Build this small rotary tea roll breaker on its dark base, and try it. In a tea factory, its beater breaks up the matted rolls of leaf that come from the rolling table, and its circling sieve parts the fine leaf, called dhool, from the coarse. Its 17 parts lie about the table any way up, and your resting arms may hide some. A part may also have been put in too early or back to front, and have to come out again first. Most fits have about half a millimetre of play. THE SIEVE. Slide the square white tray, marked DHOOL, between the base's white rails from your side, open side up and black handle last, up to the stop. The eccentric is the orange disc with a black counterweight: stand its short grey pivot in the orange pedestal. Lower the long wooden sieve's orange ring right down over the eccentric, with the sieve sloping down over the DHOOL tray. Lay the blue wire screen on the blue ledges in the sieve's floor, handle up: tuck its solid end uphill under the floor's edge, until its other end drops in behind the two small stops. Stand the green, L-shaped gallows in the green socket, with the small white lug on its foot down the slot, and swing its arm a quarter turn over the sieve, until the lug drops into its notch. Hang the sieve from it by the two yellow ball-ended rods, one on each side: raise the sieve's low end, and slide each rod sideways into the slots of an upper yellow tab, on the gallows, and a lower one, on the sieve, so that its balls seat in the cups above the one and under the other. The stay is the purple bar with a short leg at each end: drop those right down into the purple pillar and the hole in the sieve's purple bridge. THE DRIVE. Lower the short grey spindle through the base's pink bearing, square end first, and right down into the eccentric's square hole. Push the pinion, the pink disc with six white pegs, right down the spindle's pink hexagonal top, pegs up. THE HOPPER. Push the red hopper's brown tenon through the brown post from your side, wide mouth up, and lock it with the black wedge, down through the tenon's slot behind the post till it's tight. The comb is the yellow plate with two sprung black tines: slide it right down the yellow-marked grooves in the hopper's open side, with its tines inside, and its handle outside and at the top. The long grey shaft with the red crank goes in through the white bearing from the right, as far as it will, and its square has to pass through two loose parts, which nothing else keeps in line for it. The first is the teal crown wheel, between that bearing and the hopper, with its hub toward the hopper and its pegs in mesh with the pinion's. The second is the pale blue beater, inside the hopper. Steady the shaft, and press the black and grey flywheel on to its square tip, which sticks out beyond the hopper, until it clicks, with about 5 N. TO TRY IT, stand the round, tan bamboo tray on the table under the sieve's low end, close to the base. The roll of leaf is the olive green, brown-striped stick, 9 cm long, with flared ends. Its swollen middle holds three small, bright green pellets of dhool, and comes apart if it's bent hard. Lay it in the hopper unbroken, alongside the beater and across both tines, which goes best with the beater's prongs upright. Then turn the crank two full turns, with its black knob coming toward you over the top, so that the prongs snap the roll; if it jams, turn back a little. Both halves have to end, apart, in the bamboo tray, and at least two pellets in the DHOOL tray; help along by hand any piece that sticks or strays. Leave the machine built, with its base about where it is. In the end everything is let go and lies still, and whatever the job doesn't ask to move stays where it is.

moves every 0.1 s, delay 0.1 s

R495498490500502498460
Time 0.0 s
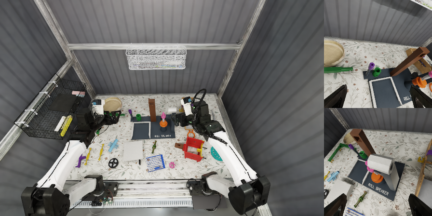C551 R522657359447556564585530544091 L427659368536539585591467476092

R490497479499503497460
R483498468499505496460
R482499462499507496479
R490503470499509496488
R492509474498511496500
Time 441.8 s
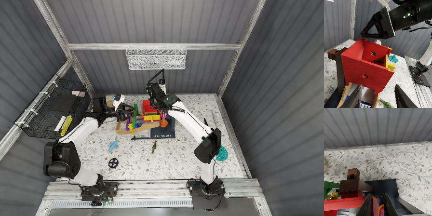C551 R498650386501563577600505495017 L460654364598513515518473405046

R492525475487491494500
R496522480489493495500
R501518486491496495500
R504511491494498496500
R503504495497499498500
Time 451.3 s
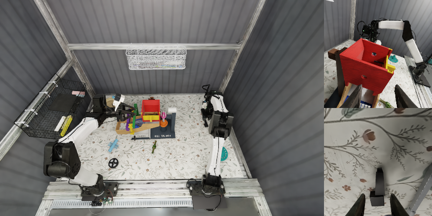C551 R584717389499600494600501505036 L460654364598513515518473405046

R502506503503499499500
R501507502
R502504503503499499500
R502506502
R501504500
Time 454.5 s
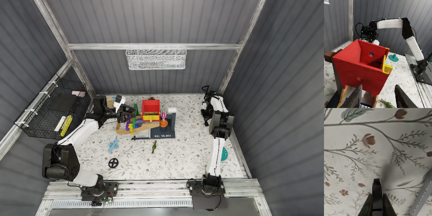C551 R585716390500600498600500507014 L462653361598513515517482403046

R478468478509511512490 L508480483533499502500
R470473473509513516490 L508482485531499502500
R466475480510513517490 L507483487529498501500
R468479490510512516490 L505484490525498501500
R467480490509511516490 L505485491524498500500
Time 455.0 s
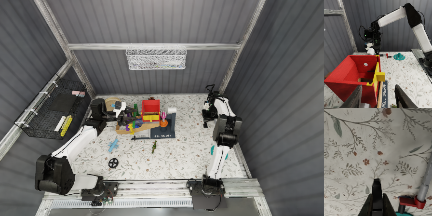C551 R577703378488599506599512497014 L466648354598509517516513402046

R465479489507510517490 L505485491523498500500
R462477486506510517490 L505486490523498500500
R469481492505508514490 L503488492518498500500
R466481491504506514490 L503487492518498499500
R464481490503506515490 L504487492519497499500
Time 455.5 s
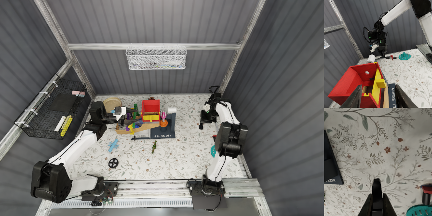C551 R568695371475595516595528488014 L468644350598505518516533407046

R460478485502506516490 L505487490520497499500
R467481490501505513490 L503487492518498499500
R466479491501505514490 L503486492518497498500
R465480488499505515490 L503487492519497498500
R459478483498504516490 L505487489520497498500
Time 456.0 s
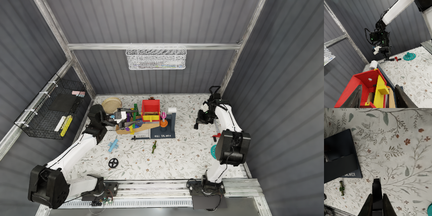C551 R556687366463590522589541483014 L470641346598500519516549415046

R466481486499503513490 L503486492517497498500
R466479486498503514490 L502486492517497498500
R465480485497504515490 L502487493517497497500
R460477482496503516490 L503488491518497497500
R466481485496502513490 L502489493515497497500
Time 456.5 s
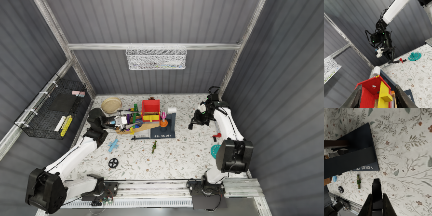C551 R546679361453585524583552481014 L472638343598496519518561423046

R466479486496502514490 L502487493515496497500
R465479486495503514490 L502487493515496497500
R460476484494502516490 L502487491516496497500
R467480487495502513490 L501489494513496497500
R467479487494502514490 L500489494513496497500
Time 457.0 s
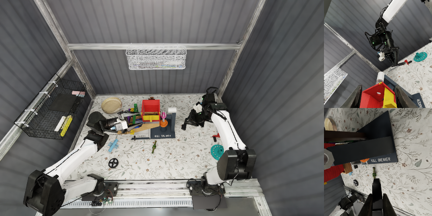C551 R533669354442578524575563479014 L474635339598490518520572434046

R465477487493501514490 L501489494513496496500
R460472485493500516490 L502489493514496496500
R467476489495500514490 L501489494512496496500
R468471491495501514490 L500488495513496496500
R465468492496500515490 L500488494513495496500
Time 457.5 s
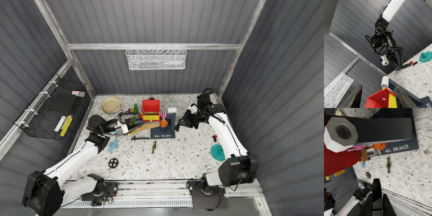C551 R523663349433571519566570472014 L475633337597485517523578442046

R459463491496499516490 L501488492514495495500
R466468494497499514490 L500490494512496496500
R467466496496499515490 L500489495512496496500
R465464496495499516490 L500488495512495495500
R458461494494497518490 L501489493513495495500
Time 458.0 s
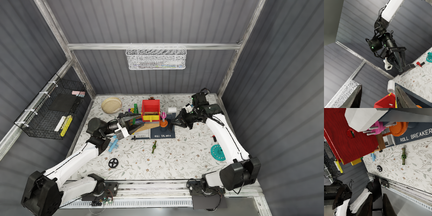C551 R513655345425564515558575469014 L476631334597480516525584452046

R466467496495497515490 L500491495510495496500
R466467497494497515490 L498491498508496496500
R464466498492496516490 L497493500505496497500
R461466497491494517490 L497495500504496498500
R462468500490493517490 L497497501502496498500
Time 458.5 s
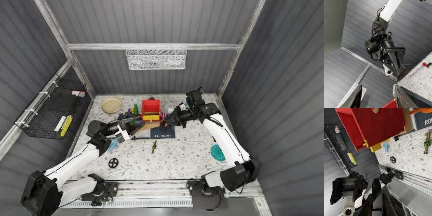C551 R501644341414551508545581464014 L477629332596476516528587459046

R466473502489493515490 L498498501502497498500
R470475502490493514490 L498498501501498499500
R473477502492493512490 L499498501
R480482501495494510490
R482484502495494509490
